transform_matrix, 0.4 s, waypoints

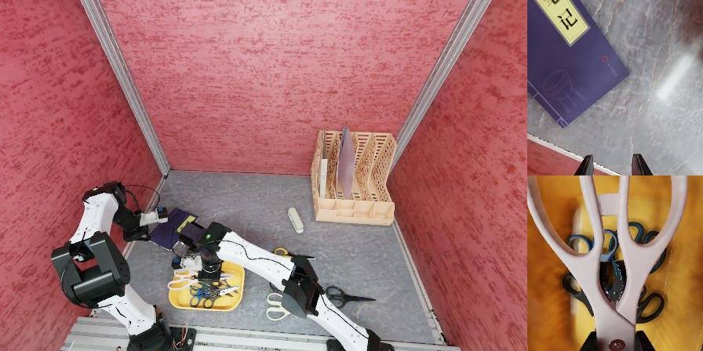R 169 182 102, -11 23 -97, 99 12 -8, 25. L 285 435 129, 7 -15 -99, -86 -51 1, 29. Camera -86 -17 862, 69 5 -72, 7 -100 0
right matrix: -0.094 0.990 -0.105 0.169 0.967 0.116 0.227 0.182 0.237 -0.080 -0.968 0.102; gripper: 0.025
left matrix: 0.501 -0.862 0.072 0.285 -0.849 -0.506 -0.151 0.435 0.167 0.015 -0.986 0.129; gripper: 0.029

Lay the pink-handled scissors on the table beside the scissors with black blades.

right matrix: -0.067 0.995 -0.074 0.187 0.972 0.082 0.219 0.039 0.224 -0.057 -0.973 0.123; gripper: 0.000
left matrix: 0.500 -0.863 0.071 0.285 -0.850 -0.505 -0.149 0.435 0.165 0.014 -0.986 0.129; gripper: 0.030
